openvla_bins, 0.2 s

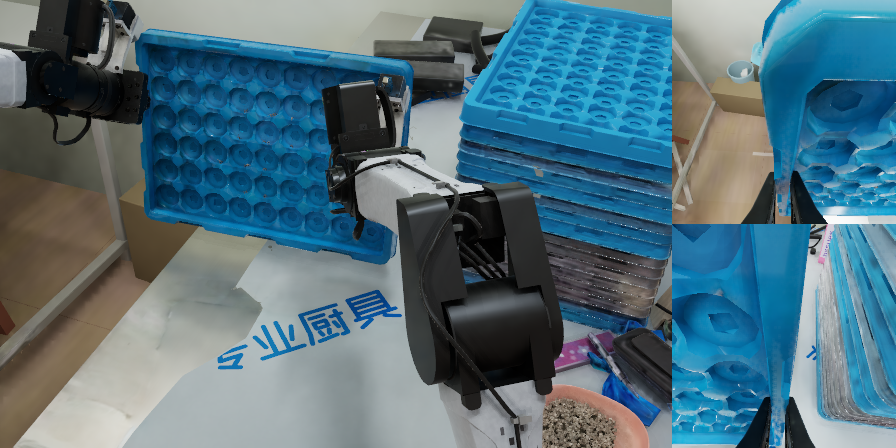R 73 -67 977, 28 -12 95, 95 18 -25, 12. L -268 -167 1048, 25 -3 97, 96 17 -24, 12. Camera 727, 0 -79 -61

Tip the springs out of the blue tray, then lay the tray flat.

127 137 135 141 129 123 0 126 137 130 141 130 123 0
